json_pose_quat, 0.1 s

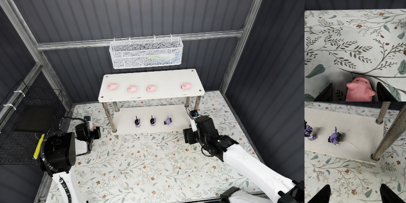R 320 -203 175, 75 13 -65, 18 -98 0, 71. L 504 354 18, 86 2 -51, 1 -100 -1, 60. Camera -120 10 874, 69 -4 -72, -10 -99 -4
{"right": {"position": [0.320, -0.203, 0.175], "rotation": [0.036, -0.905, -0.083, -0.416], "gripper": 0.071}, "left": {"position": [0.504, 0.354, 0.018], "rotation": [0.006, -0.868, -0.005, -0.497], "gripper": 0.060}}

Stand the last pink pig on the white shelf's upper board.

{"right": {"gripper": 0.072}, "left": {"position": [0.505, 0.352, 0.018], "rotation": [0.005, -0.868, -0.011, -0.497], "gripper": 0.052}}
